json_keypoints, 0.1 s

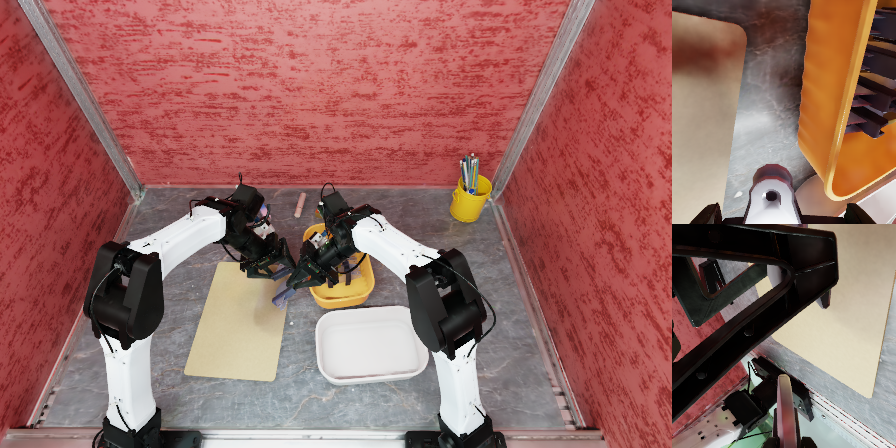R 308 29 148, -26 74 -62, -22 -67 -71, 8. L 374 69 100, -3 -53 -85, 17 -84 52, 58. Camera -128 -62 888, 63 0 -77, 0 -100 0
{"right": {"points": [339.5, -59.7, 222.7, 311.5, 38.3, 157.9, 305.5, 19.8, 138.5]}, "left": {"points": [377.0, 131.8, 202.3, 380.5, 35.6, 120.5, 367.1, 101.5, 80.1]}}

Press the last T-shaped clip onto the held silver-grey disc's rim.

{"right": {"points": [344.1, -55.8, 224.7, 317.2, 39.3, 156.0, 312.8, 25.8, 142.0]}, "left": {"points": [362.6, 133.0, 221.8, 367.0, 48.6, 134.6, 357.9, 78.2, 113.5]}}
